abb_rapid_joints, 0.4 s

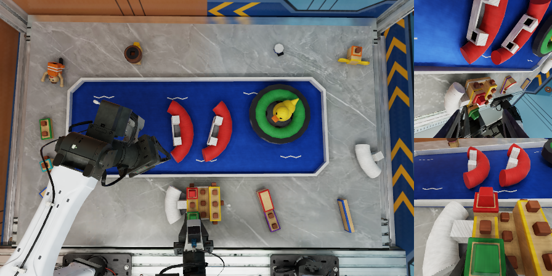R joints 89 107 59 -32 59 83, 152 24 65, 86 7 -50, 4 -100 -7, 31. L joints -19 104 91 -72 32 -41, 312 107 161, -9 -53 -84, 38 -80 46, 51. Camera 301 -10 860, 10 -1 -100, 1 -100 1
T_ROB_R: MoveAbsJ [88.8,107.3,58.5,-31.9,59.2,83.4], vmax, fine, tool0;
T_ROB_R: g_MoveTo 31.1;
T_ROB_L: MoveAbsJ [-19.0,104.2,91.1,-71.9,32.1,-41.0], vmax, fine, tool0;
T_ROB_L: g_MoveTo 50.5;

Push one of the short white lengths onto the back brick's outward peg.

T_ROB_R: MoveAbsJ [88.8,107.4,58.1,-34.2,60.3,83.2], vmax, fine, tool0;
T_ROB_R: g_MoveTo 0.0;
T_ROB_L: g_MoveTo 50.6;
